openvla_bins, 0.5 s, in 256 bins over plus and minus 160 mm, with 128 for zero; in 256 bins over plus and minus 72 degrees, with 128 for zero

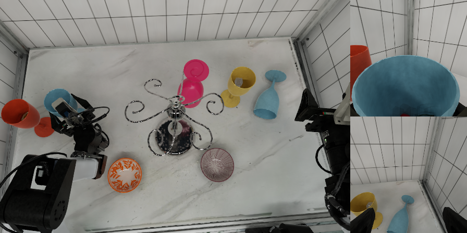R 368 -52 546, 10 -86 49, 100 8 -5, 92. L -358 -37 718, -70 -69 21, 72 -65 24, 79. Camera 802, 2 -32 -95

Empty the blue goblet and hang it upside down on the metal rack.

128 128 128 128 128 128 255 126 116 96 129 128 128 202
